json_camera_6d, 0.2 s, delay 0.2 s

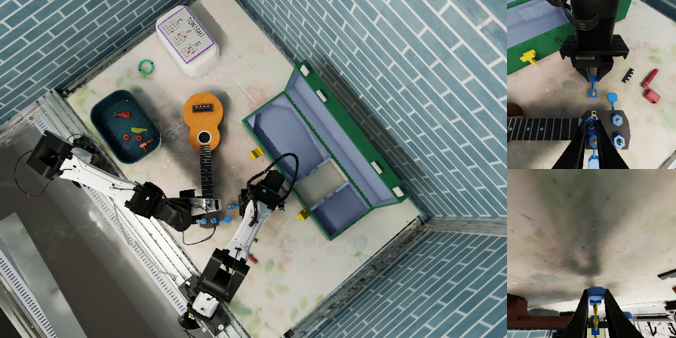R -36 122 1232, -34 13 93, 7 99 -11, 21. L -137 116 1150, 67 4 74, 7 99 -12, 16. Camera 1269, 0 -13 -99
{"right": {"position": [-0.036, 0.122, 1.232], "rotation": [0.937, -0.026, 0.349, 0.069, 0.991, -0.113], "gripper": 0.021}, "left": {"position": [-0.137, 0.116, 1.150], "rotation": [0.737, -0.132, -0.663, 0.070, 0.990, -0.119], "gripper": 0.016}}

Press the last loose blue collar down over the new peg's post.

{"right": {"position": [-0.050, 0.126, 1.249], "rotation": [0.934, -0.039, 0.355, 0.084, 0.990, -0.112], "gripper": 0.000}, "left": {"position": [-0.137, 0.116, 1.150], "rotation": [0.737, -0.132, -0.663, 0.070, 0.990, -0.119], "gripper": 0.000}}
